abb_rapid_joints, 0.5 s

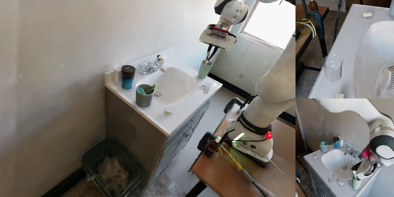R joints -25 10 -20 -118 24 93 -112, 370 -228 160, -15 62 -77, 97 23 0, 6. Camera 117 742 579, 41 -63 -66, -75 -65 15
MoveAbsJ [-24.9,10.4,-19.7,-117.7,23.5,92.7,-112.3], vmax, fine, tool0;
g_MoveTo 6.1;

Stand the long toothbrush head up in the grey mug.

MoveAbsJ [-24.2,0.1,-18.3,-113.8,22.3,80.8,-102.5], vmax, fine, tool0;
g_MoveTo 0.0;
